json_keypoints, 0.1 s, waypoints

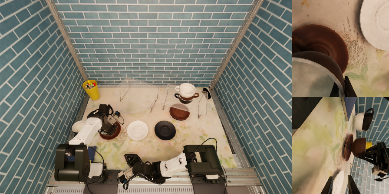R 95 165 74, 57 72 -40, 25 32 91, 27. L 255 270 87, 19 -16 -97, -51 -86 4, 9. Camera -132 57 892, 65 -1 -76, -1 -100 0
{"right": {"points": [26.7, 78.6, 122.4, 89.0, 157.0, 52.2, 100.6, 172.2, 95.4]}, "left": {"points": [232.6, 288.5, 203.2, 247.7, 257.2, 87.5, 262.4, 281.8, 86.3]}}

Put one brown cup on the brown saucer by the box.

{"right": {"points": [26.6, 78.7, 122.6, 88.8, 157.3, 52.4, 100.5, 172.6, 96.2]}, "left": {"points": [242.9, 285.9, 192.7, 272.0, 260.7, 78.7, 282.0, 278.0, 79.1]}}
